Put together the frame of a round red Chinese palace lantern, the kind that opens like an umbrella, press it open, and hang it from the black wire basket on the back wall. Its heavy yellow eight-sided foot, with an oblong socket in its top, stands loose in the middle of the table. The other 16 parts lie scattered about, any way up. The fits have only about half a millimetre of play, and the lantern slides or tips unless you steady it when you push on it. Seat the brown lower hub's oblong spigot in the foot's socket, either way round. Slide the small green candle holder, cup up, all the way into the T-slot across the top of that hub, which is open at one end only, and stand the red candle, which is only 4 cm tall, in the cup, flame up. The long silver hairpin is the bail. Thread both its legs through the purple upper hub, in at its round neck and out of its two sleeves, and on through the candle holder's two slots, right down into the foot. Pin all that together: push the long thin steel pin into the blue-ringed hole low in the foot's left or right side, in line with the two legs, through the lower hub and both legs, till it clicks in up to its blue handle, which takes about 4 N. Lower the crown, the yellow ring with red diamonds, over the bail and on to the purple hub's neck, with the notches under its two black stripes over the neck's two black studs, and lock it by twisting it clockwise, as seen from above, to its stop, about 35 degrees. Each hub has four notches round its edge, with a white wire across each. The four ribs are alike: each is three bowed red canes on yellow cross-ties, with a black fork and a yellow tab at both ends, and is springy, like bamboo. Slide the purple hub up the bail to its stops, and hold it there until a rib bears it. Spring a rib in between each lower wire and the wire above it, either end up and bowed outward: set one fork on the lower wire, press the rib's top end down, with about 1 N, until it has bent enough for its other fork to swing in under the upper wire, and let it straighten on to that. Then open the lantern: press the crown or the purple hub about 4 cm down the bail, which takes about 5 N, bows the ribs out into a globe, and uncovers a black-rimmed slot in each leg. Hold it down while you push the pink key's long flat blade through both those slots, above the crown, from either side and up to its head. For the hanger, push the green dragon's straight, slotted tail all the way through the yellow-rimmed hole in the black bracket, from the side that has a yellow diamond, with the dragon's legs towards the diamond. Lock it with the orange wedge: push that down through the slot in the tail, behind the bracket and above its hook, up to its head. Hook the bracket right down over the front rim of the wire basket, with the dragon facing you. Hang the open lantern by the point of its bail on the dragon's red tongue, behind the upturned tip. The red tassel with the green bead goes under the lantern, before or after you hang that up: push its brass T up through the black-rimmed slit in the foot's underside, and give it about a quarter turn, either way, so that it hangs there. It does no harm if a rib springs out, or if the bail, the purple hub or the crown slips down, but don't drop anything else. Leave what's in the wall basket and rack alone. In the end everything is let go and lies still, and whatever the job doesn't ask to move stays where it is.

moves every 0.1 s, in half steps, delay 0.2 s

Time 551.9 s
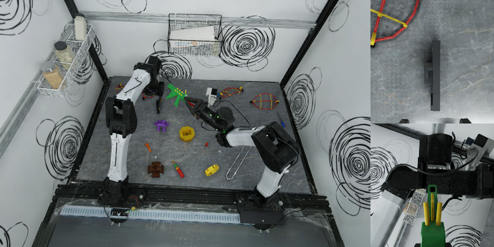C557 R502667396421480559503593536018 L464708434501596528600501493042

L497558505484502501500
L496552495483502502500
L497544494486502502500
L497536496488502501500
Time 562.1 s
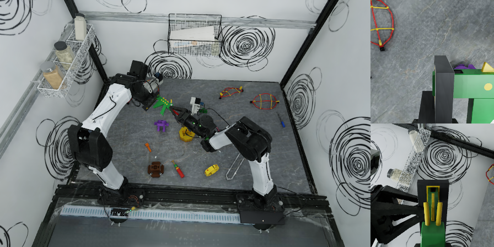C557 R486683396421482558504594535018 L463679404515587547578519440023

L515500485
L511500488
L510500489
L510500489
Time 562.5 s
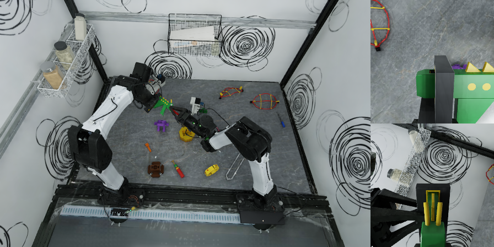C557 R486683396421482558504594535018 L466680402515587547578519440023

L507500490
L504500493
L503500495
L503500495
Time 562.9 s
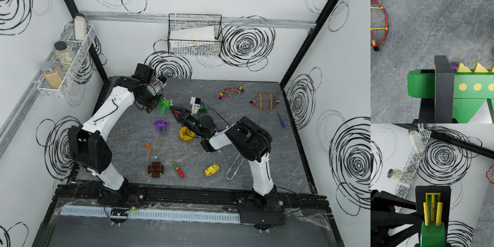C557 R486683396421482558504594535018 L467680401514587547578519440023

L503500495
L503500495
L503500495
L502498496
L504498497
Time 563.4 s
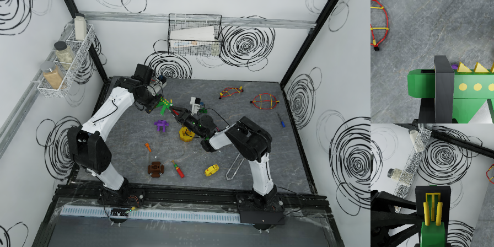C557 R486683396421482558504594535018 L466680401514587548578520441023

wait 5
L503500499498502499514
L503500499498502499513
L503500499498502499511
hold
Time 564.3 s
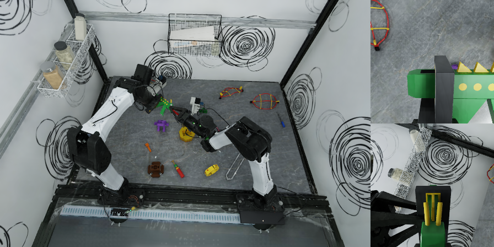C557 R486683396421481558504594535018 L467680400515587547578519440035

L492500503
L492500503
L492500503
L495500502
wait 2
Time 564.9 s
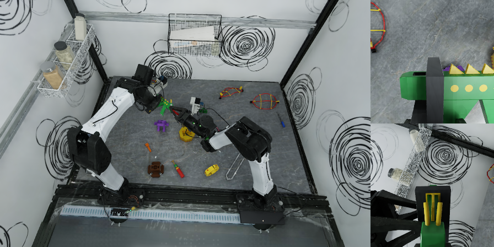C557 R486683396421481558504594535018 L468679400516587547577519439035

hold
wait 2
R523490482509502496490 L490490493498496499500
R546482463517504489490 L481476484496492500500
R563472447524504483490 L474466475494488499500
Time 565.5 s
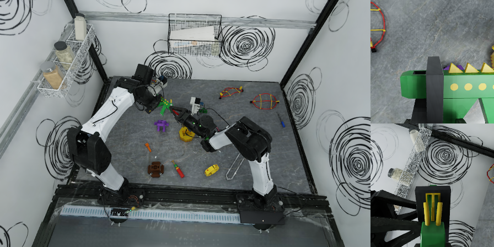C557 R486684396421482558504594535018 L468679400516587547577518439035

R569436441539504482490 L466480471488476498500
R563412443553504480490 L457502466479464496500
R557416451558504476490 L453522464473456495507
R548432455556504470490 L454532463471452494507
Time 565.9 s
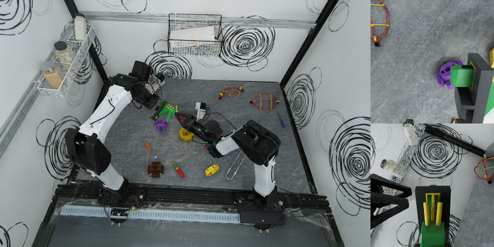C557 R495683387420486558515589543018 L465675397514589544581515444035

R536448465555504468490 L460540464471450494500
R525458473551504466490 L467546463471450496500
R506468489550504465490 L471558460468450497500
R488472501551506463490 L473570457465448498500
